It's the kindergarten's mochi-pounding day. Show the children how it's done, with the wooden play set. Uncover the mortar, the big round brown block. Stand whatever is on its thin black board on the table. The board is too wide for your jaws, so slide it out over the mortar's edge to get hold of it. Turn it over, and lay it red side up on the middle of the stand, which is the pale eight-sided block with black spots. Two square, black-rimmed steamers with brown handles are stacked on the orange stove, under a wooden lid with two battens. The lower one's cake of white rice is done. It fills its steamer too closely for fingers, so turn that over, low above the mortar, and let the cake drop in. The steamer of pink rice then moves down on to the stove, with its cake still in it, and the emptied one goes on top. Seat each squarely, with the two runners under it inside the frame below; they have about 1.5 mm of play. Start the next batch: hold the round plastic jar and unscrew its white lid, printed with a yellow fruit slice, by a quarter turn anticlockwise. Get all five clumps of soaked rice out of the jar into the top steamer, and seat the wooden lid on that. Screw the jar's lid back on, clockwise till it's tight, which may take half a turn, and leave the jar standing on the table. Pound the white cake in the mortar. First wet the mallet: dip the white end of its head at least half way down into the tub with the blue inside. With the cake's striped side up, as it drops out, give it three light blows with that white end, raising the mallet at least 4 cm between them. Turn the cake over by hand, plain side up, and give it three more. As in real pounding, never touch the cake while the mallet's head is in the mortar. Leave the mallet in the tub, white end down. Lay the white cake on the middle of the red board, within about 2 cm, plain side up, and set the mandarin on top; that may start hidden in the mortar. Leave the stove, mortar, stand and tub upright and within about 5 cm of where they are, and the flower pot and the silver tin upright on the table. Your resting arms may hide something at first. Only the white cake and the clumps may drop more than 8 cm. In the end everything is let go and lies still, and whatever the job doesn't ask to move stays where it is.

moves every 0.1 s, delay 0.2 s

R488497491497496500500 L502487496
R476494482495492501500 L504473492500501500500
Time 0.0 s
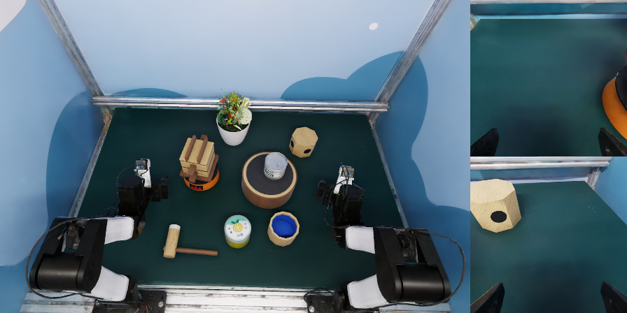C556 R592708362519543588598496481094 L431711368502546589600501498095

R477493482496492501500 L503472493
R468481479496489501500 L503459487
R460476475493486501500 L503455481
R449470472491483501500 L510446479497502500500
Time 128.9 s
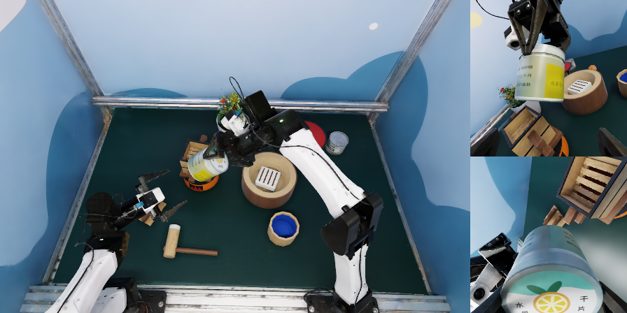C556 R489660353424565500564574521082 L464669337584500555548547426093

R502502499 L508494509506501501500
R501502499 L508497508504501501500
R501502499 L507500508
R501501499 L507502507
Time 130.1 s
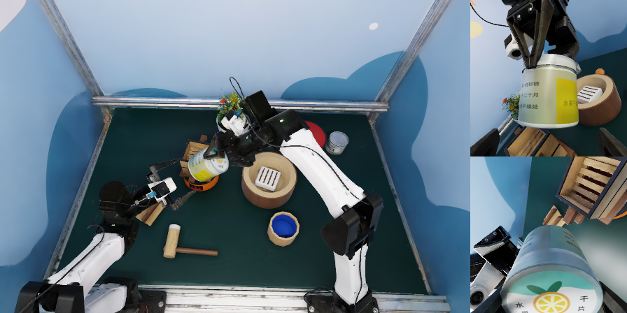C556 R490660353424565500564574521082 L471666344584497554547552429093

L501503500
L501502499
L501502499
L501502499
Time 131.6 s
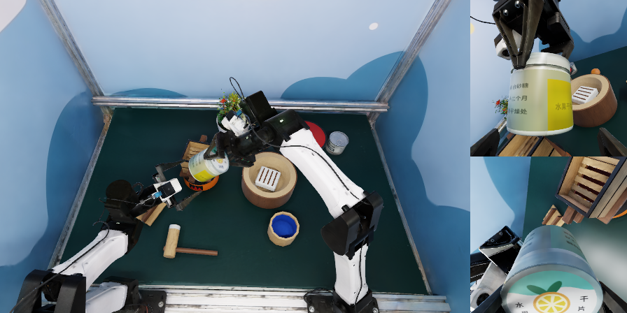C556 R490660353425566500564574521082 L475669344586499551544552427093

L510493515503496499500
L508494513502496499500
L507494512502496499500
L508493511501497500500
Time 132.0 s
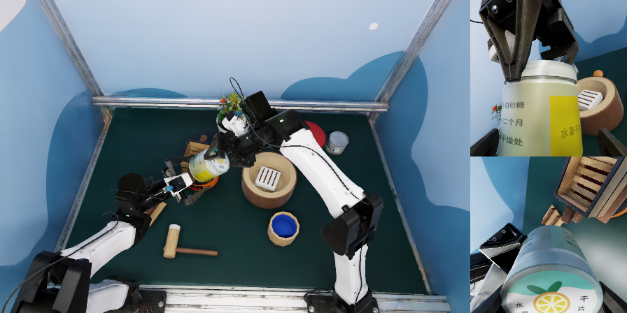C556 R490661353425566500565573520082 L480669348586499552545552427093

R499498500 L507494511
R499498500 L504495509
R499498500 L503498509
R499498500 L504498509
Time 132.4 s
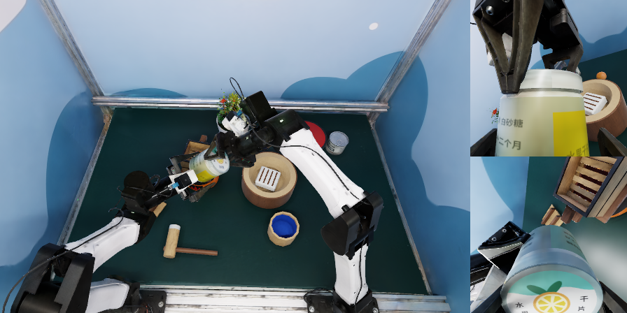C556 R490661353425566500565573520082 L483668350585498552545553428093

L505497509
L504496509
L501497507
L500497505
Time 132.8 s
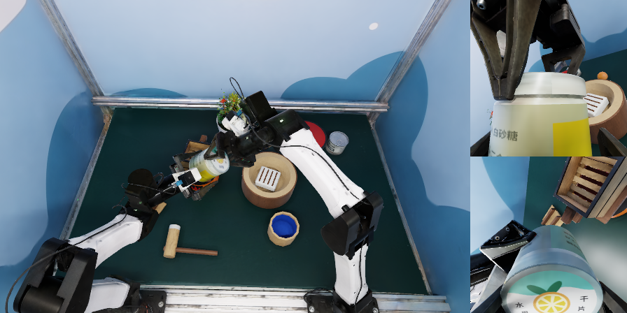C556 R490660353425566500565573520082 L485668352585498552545553428093

L499496504
L499496504
L499496504
L499497503
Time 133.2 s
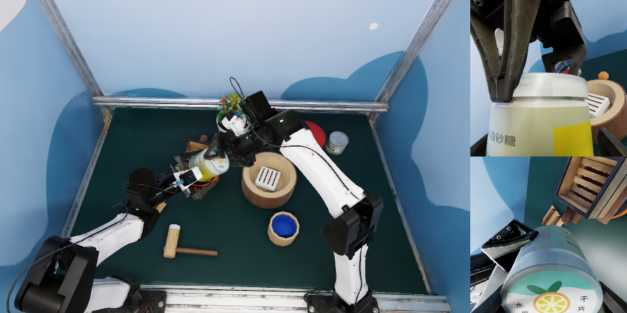C556 R490660354425566500565573521082 L485668353585499553546553428093

L499499502
hold
hold
hold
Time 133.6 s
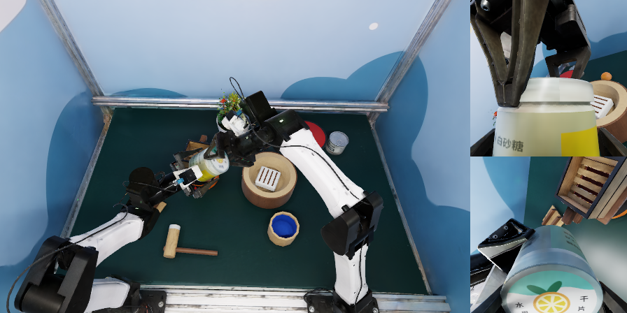C556 R490660354425566500564574521082 L485667353584498554547553429093

L500501500500500500460
L500500500500500500460
L500500500500500500460
L500500500500500500460
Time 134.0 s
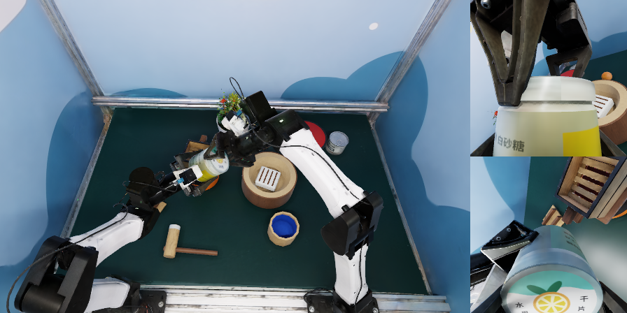C556 R490660353425566500564574521082 L485667353584498554547553429082

L500500500500500500460
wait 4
R501500500514488500490
R500499499529475500490
R500500499542463500490
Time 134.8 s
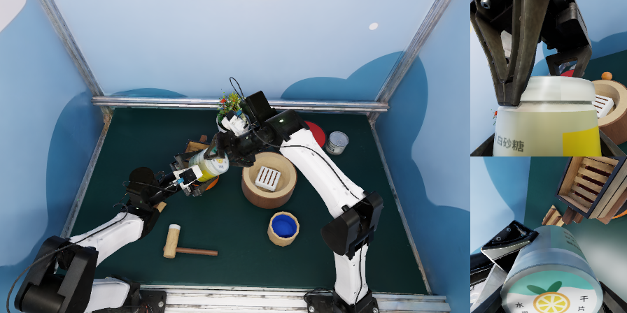C556 R490660354425566500564574521082 L485667353584498554547553430082

R501500499551456500490
R502501500555453500490 L500502499
R501501500556452500490 L500502499
R501501500555453500490 L500502499
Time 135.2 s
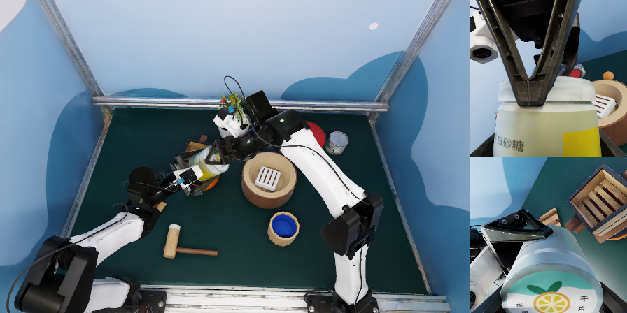C556 R490660354424565500551559562082 L485667354584498555547554430082

R501502500555453500490 L500502499
R501502500540466499490 L500502499
R501502500525479499490 L501502499
R501502501513489499490 L501502499
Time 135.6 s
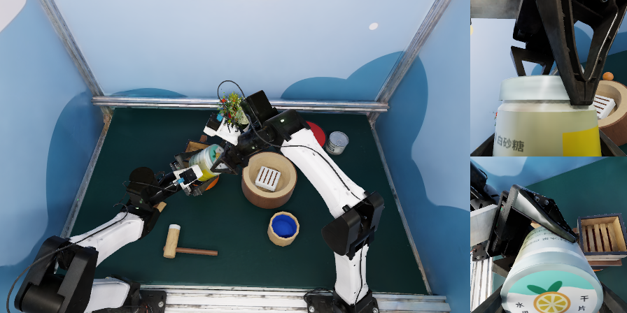C556 R490659354425566499514518597082 L485667354584498555547554430082

R499504500506494499490
R499505499503497498490
R498504499
R499504499
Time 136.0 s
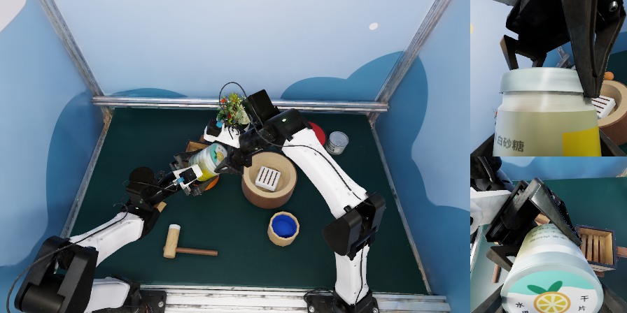C556 R490659354425566500501502600082 L485667354584498555548553430082

R499504499
R499504500
R499504500
R499504499
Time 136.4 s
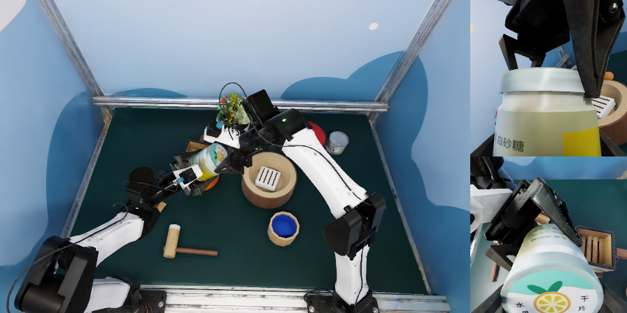C556 R490659354425566500500500600082 L485667354584498555547553430082

R499503500
R499503500
R499503500
R498503501
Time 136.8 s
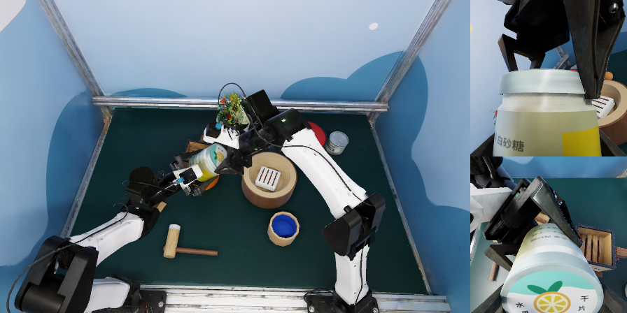C556 R490659354426567500500500600082 L485667354584498555547553430082

R498503501
R498503501
R497503500
R497502501
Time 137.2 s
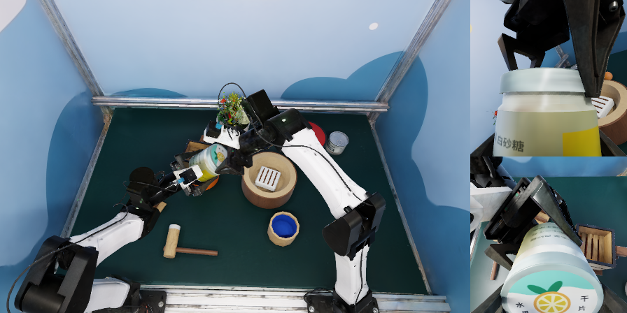C556 R491659353426567500500500600082 L485667354584498554547553429082

R498502501
hold
hold
hold
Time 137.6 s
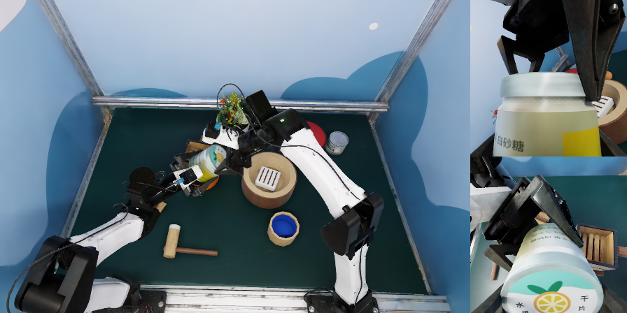C556 R490660353426568500500501600082 L485667354584498555547553429082

R502500499500498501490
R504501497501497500490
R505499497503494500490
R507498497506492500490
R508497497507490501490
R509496497508490501490
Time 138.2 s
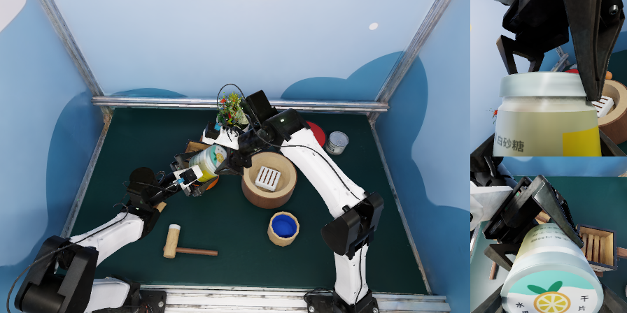C556 R490660353426568499498499600082 L485667354584498555547553429082

R511494498508490501490
R512492499509491500490
R517487500507494500490
R521487500505496499490 L499498500
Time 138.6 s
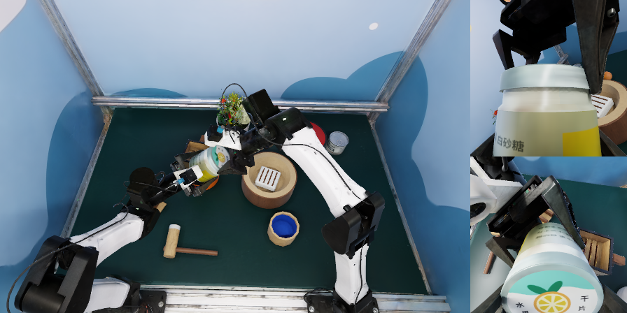C556 R491658353425566498489491599082 L485668353584498554547553429082

R524493500501499497490 L499495500
R525497501500501496490 L499493500
R521503500499501495490 L499493500
R516506498498501494490 L499494500
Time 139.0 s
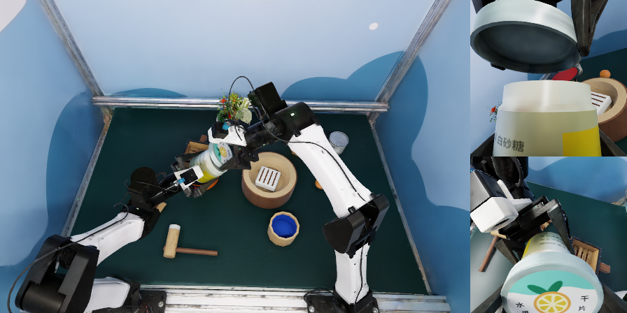C556 R493652353422563498484482597082 L485669354584500554547552428082

R514505498498501495490 L500494500
R513506499498502495490 L500494500
R513510500497502494490 L500494500
R513511501497502494490 L500494500
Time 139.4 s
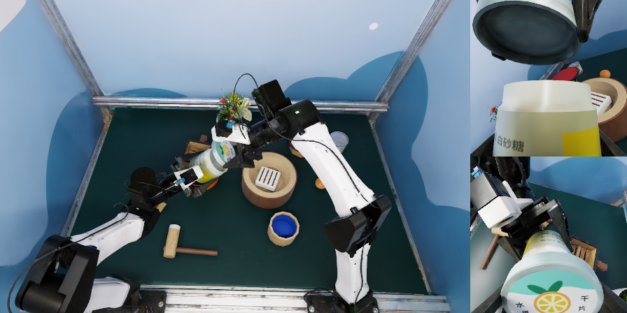C556 R494650353422562498483482597082 L485669354584500554547552428082

R511509501498502495490 L500495500
R508507502499502496490 L500495500
R504506502500502497490 L500496500
R503504502 L500497500
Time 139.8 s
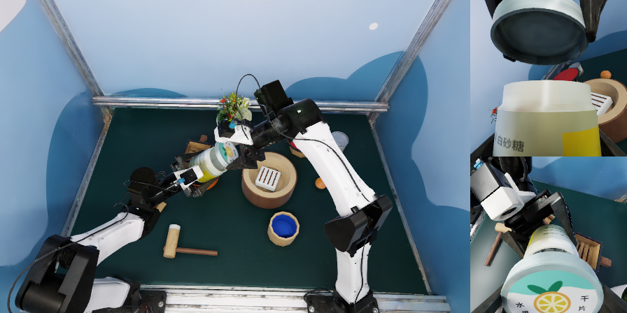C556 R497651352423564497483485597082 L485668354584499554547552429082

R502503502 L500497500
R501503501 L500498500
R501502500 L500498500
L500498500
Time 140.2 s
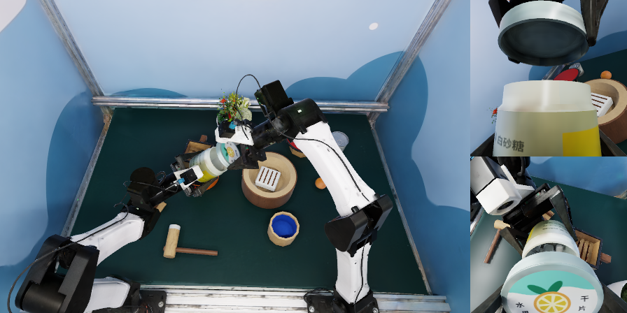C556 R497652353425566498484485597082 L485668354584499554547553429082

L500498500
R499496500 L500498500
R499496500 L500498500
R499496500
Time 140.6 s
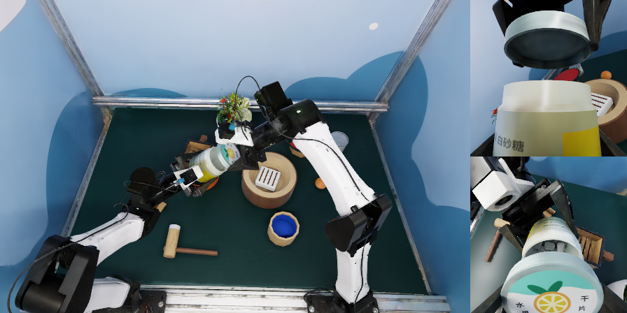C556 R498653353425567497484486598082 L485668353584499554547553429082

R499496500
R500497500
R500497500
R500497499
R500497499
R500497499
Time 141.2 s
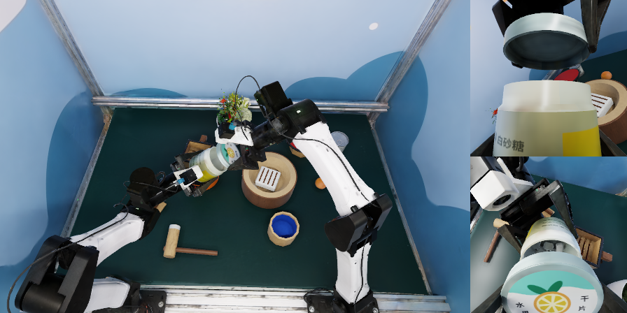C556 R498653353425566498484485598082 L485668353584498554547553429082

R500498499
R510500499501503499490 L488495506499499503490
R519502499502506499490 L476491512498497507490
R530502497502509499490 L466494519497495510490
R534499499503511500490 L463503523495494513490
R534498500503512500490 L465518523491494515490
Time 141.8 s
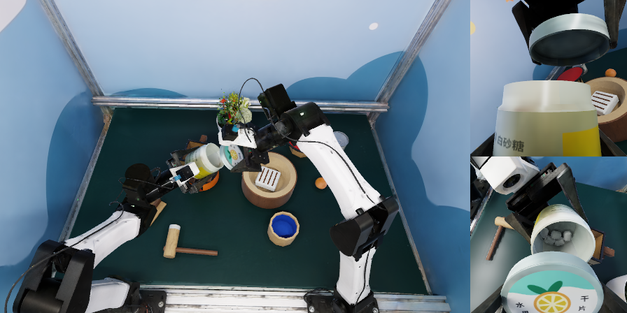C556 R501654352426567500487486598082 L481664356582499557547556432082

R522500503503509500490 L478526514488497511490
R521502502501508500490 L478532513488497511490
R523504501500509500490 L475535515489497511490
R530506499499510500490 L467535521490496513490
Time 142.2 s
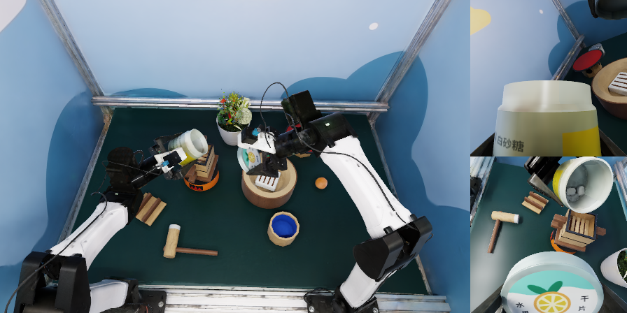C556 R512652349426566510498483599082 L470661364577507564547562437082

R529501498499510500490 L464536525490495515490
R524498498500508501490 L466538523490495516490
R515500500500505501490 L476535516490497514490
R507505501499503500490 L484533511490501515490
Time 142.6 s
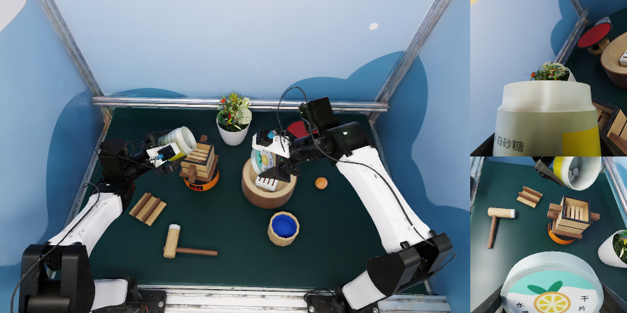C556 R521652348427566517508484598082 L459666371570519569543566438082

R501506503 L490530509490504517490
R499506503 L499525506490509519490
R499506503 L505524503490511521490
R499506503 L508526499488513521490
